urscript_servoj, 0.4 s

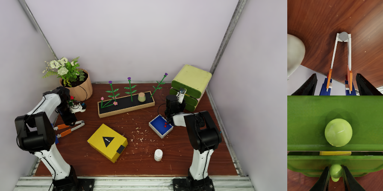R joints 15 108 53 35 46 15, 482 -306 120, 78 -54 -31, -56 -83 1, 23. L joints 13 108 85 -65 -8 64, 343 405 88, -2 13 -99, -79 -61 -7, 71. Camera -113 -69 877, 64 2 -77, 0 -100 -2
servoj([0.2540, 1.8857, 0.9174, 0.6049, 0.8047, 0.2617]) # right
rq_move(189) # right
servoj([0.2324, 1.8821, 1.4827, -1.1375, -0.1373, 1.1244]) # left
rq_move(52) # left

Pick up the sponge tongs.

servoj([0.4323, 1.7203, 0.7423, 0.5084, 0.9594, 0.3854]) # right
rq_move(206) # right
servoj([0.2372, 1.9041, 1.4902, -1.1846, -0.0947, 1.1590]) # left
rq_move(50) # left
